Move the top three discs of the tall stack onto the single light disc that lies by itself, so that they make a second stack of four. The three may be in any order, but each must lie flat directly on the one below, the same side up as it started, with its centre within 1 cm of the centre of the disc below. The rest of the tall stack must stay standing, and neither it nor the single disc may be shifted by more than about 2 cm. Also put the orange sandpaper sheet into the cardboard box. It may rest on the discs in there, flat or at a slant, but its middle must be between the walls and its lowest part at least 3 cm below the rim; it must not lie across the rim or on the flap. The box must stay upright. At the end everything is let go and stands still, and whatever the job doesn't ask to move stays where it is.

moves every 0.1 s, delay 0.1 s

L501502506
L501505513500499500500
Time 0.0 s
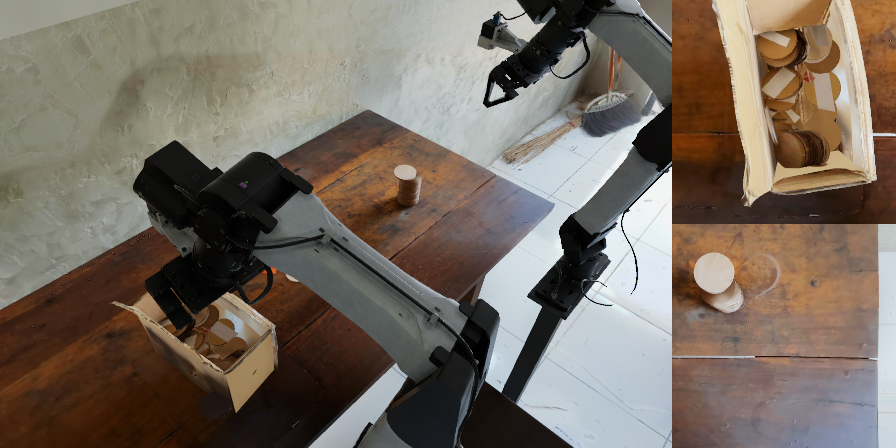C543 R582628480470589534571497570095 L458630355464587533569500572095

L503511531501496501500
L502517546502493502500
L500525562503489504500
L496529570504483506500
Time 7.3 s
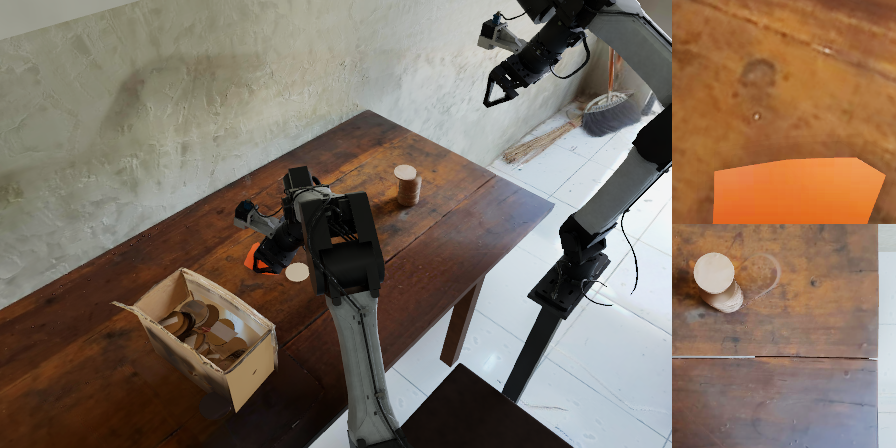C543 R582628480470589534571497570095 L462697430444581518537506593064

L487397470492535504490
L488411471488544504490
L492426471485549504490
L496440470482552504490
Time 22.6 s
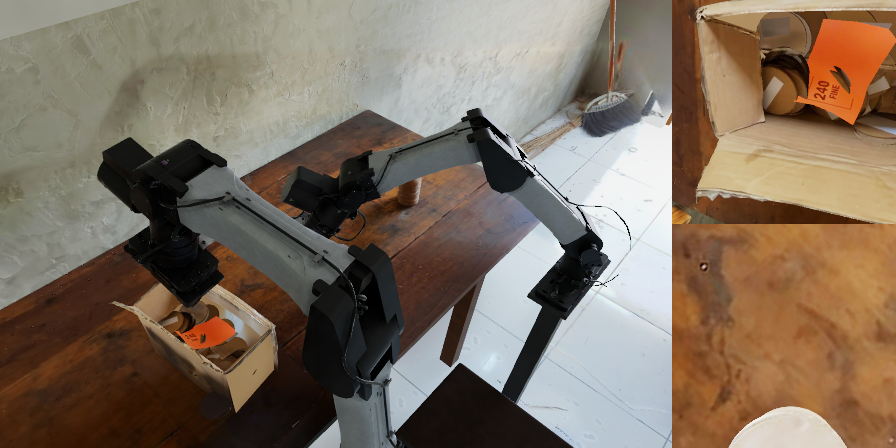C543 R477696425452588503505499600051 L442644369476594523576533444077

R504515501
R505514501
R505511501
R505509501
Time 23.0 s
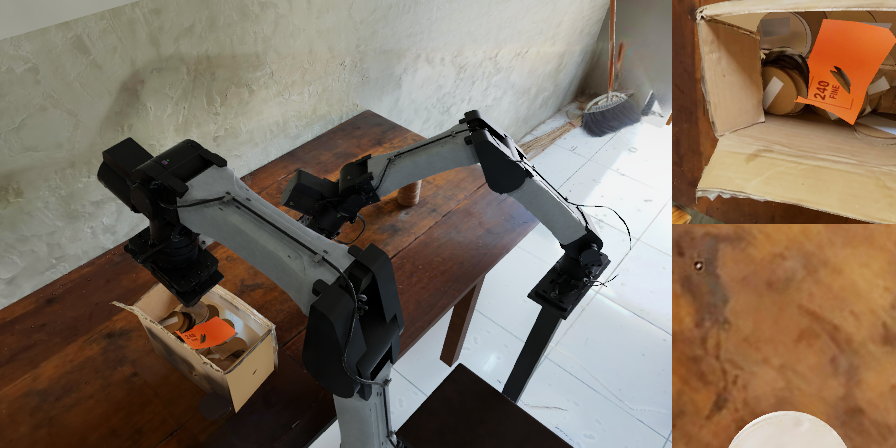C543 R477698425452587503505499600051 L442644369476594523576533444077

R505508501
R505509502
R505509501
R505507501
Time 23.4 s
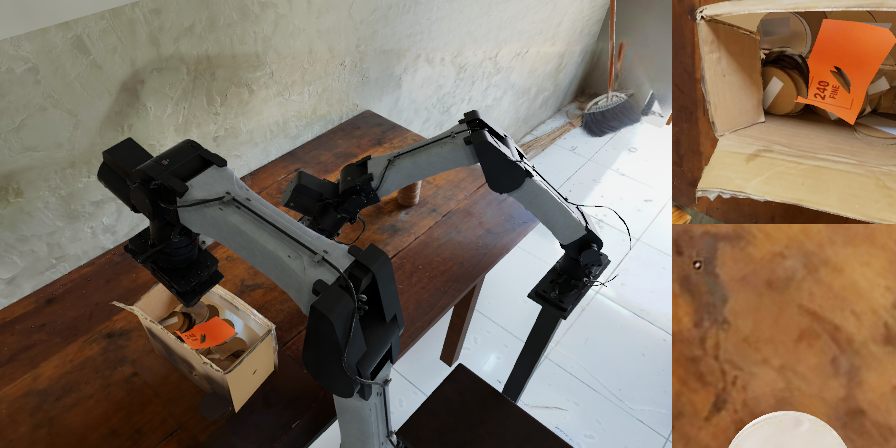C543 R477698425452588503505499600051 L442644369476594523576533444077

R503505501
R502502501
hold
hold
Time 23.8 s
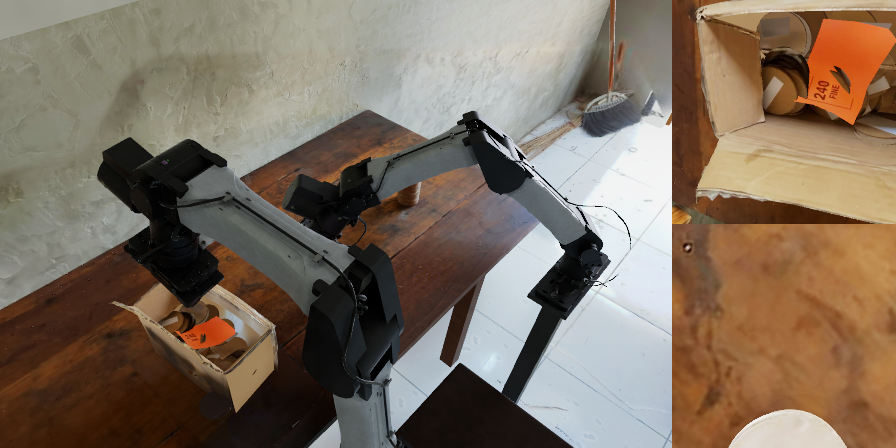C543 R478700426453588504505498600051 L442644369476594523576533444077

hold
R500500500500500500530
R500500500500500500530
R500500500500500500518
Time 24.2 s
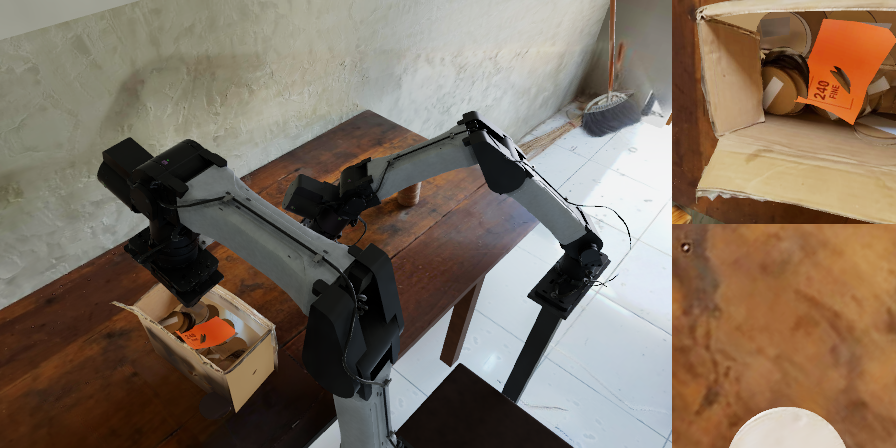C543 R478700426453588504505498600079 L442644369476594523576533444077

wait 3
R500494500
R500487500
R501469501
R502450502
